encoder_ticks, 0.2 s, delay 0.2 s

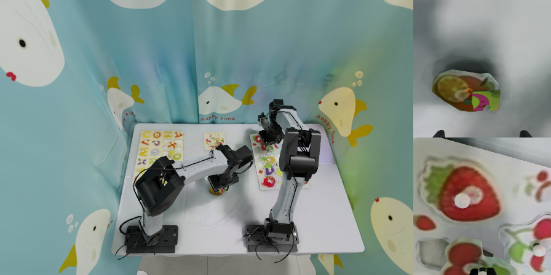R joints -6 120 88 -58 0 -22, 393 -269 39, 1 0 -100, 28 -96 0, 8. L joints -56 106 76 -61 1 -81, 182 -44 69, -2 1 -100, 42 -91 -2, 59. Camera -115 18 930, 52 0 -85, -1 -100 0
1978,3409,3053,1387,2046,1794,8,1409,3249,2908,1354,2057,1123,59

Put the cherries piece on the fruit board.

1979,3418,3040,1391,2048,1790,2,1408,3250,2910,1351,2057,1113,59
